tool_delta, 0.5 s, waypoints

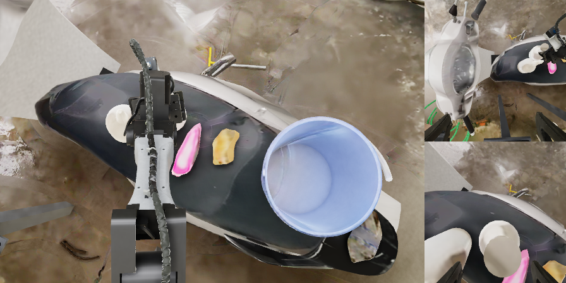R -11 887 197, 3 89 46, 98 -11 14, 75. L -338 531 163, 22 87 43, 88 1 -47, 93. Camera 1853, 13 99 12, 99 -13 0

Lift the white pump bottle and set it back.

R504503516499501500458 L500500500
